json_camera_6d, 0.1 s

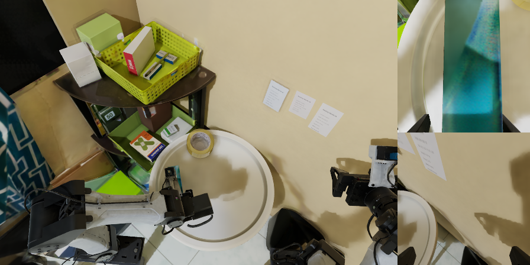R 388 100 614, 3 -41 91, 100 5 -1, 95. L -76 222 826, -8 1 100, 98 -17 8, 68. Camera 960, 1 -53 -84
{"right": {"position": [0.388, 0.100, 0.614], "rotation": [0.043, -0.911, -0.410, 0.999, 0.051, -0.010], "gripper": 0.095}, "left": {"position": [-0.076, 0.222, 0.826], "rotation": [-0.168, -0.986, -0.001, 0.982, -0.167, 0.084], "gripper": 0.068}}

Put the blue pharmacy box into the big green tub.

{"right": {"position": [0.388, 0.100, 0.613], "rotation": [0.043, -0.911, -0.411, 0.999, 0.051, -0.009], "gripper": 0.095}, "left": {"position": [-0.072, 0.213, 0.826], "rotation": [-0.170, -0.985, -0.038, 0.982, -0.173, 0.073], "gripper": 0.067}}
